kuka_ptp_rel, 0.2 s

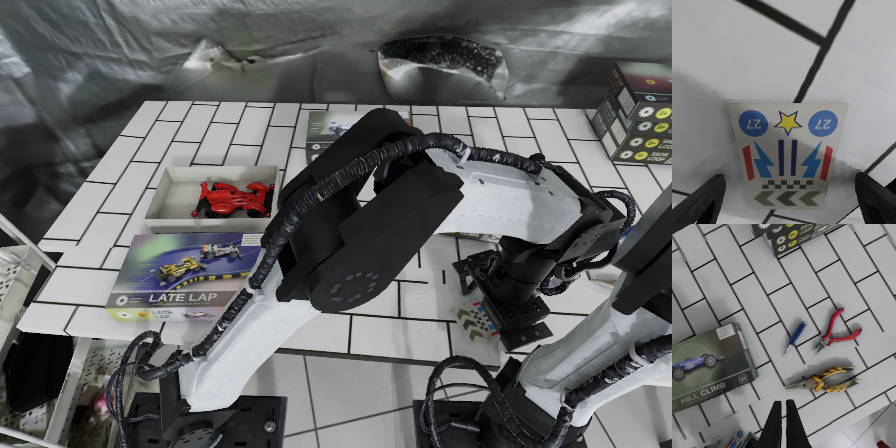R joints -42 89 95 -69 -5 -9, 280 -423 253, 41 -25 -88, -53 -85 -1, 4. L joints -68 129 101 -64 0 1, 156 -203 13, -1 3 -100, -94 -35 0, 93. Camera -107 3 549, 63 3 -77, 3 -100 -2

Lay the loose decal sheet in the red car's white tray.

R: PTP_REL {A1 0.00, A2 -0.06, A3 -0.19, A4 0.12, A5 0.00, A6 0.00}
R: GRIP(3.4)
L: PTP_REL {A1 0.04, A2 0.19, A3 -0.20, A4 0.19, A5 0.05, A6 0.11}
L: GRIP(89.9)
